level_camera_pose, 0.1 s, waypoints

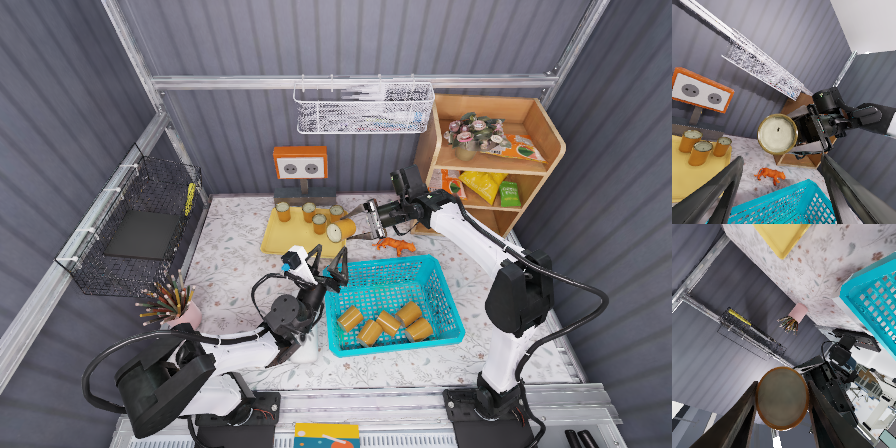R 24 606 485, -93 37 -8, 30 60 -74, 49. L -19 599 409, 38 -25 89, 74 -48 -46, 77. Camera 873, -1 77 63, 100 1 0
R506651371407537492530560426049 L495650352538475589574452454077

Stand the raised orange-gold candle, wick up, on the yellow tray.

R506650371407536492530562427005 L497650357538474589574452454078
